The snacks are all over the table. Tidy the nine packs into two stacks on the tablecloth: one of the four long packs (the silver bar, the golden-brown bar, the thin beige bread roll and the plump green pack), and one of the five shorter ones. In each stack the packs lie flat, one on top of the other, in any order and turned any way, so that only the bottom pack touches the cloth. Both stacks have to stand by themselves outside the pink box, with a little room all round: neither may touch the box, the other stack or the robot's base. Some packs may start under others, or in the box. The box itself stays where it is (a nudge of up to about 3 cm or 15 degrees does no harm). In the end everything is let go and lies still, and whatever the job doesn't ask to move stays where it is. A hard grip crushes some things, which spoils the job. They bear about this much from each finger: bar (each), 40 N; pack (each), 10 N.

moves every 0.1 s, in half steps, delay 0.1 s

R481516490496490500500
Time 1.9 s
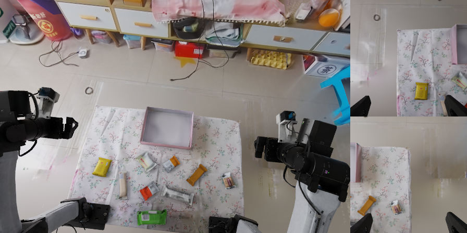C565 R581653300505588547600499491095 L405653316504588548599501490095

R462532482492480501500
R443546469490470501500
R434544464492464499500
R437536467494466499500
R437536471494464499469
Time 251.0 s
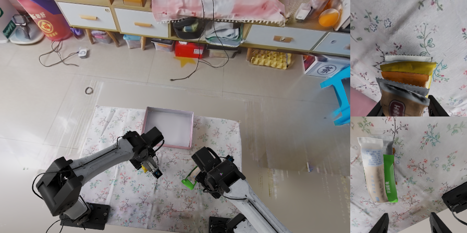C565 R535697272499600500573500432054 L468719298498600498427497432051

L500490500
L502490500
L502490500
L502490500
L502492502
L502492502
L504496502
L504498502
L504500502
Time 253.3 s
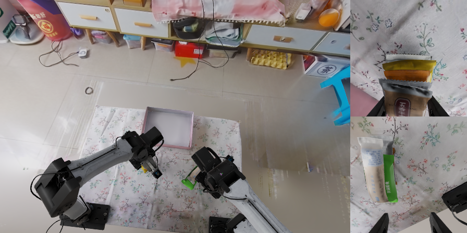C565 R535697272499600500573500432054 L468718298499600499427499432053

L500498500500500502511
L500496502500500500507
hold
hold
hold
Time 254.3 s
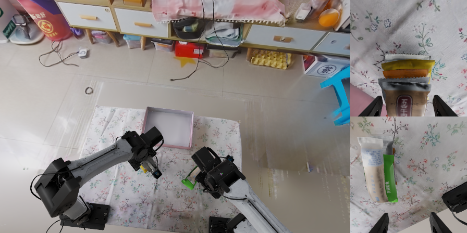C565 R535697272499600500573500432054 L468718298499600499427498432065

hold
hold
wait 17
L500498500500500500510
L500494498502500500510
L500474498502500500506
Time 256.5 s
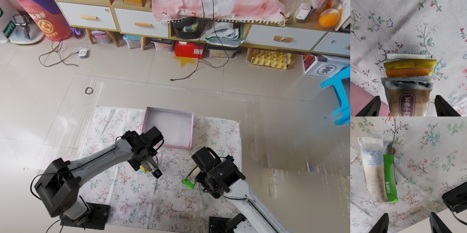C565 R535697272499600500573500432054 L468718298499600499427499432072

L500454500
L498430502
L496416498
L487408490
L481406486
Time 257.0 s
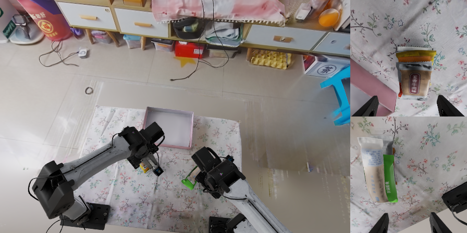C565 R535697272499600500573500432054 L470708300501600501427502432075

L478436483495498508500
L478466483495498508500
L480492484495498508500
L483498488497500506500
L489498493
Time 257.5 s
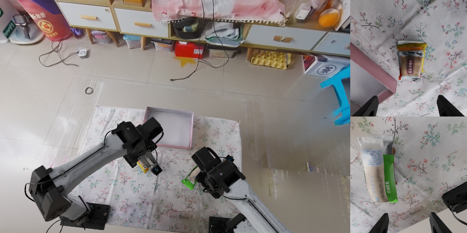C565 R535697272499600500573500432054 L469698299500600500427500432075

L491498493
L492500495
L494500497
L494502497
L496504498
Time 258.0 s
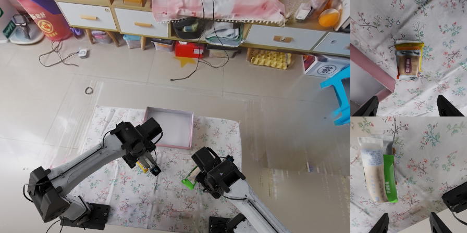C565 R535697272499600500573500432054 L468697298500600500427500432075

L498504500
hold
hold
hold
hold
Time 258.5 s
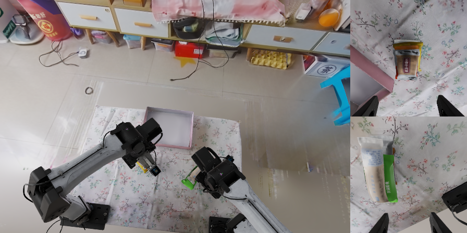C565 R535697272499600500573500432054 L467697298499600500427499432075

hold
hold
hold
hold
hold
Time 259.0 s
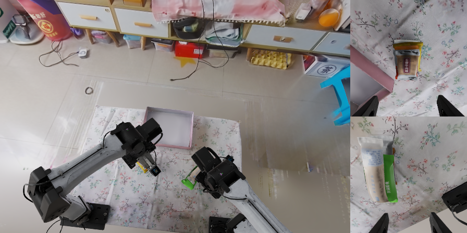C565 R535697272499600500573500432054 L467697298499600500427499432075

hold
hold
hold
hold
hold
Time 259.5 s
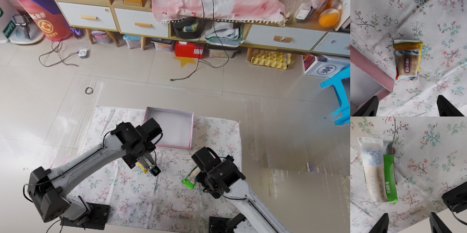C565 R535697272499600500573500432054 L467697298499600500427499432075

hold
hold
hold
hold
hold
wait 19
done
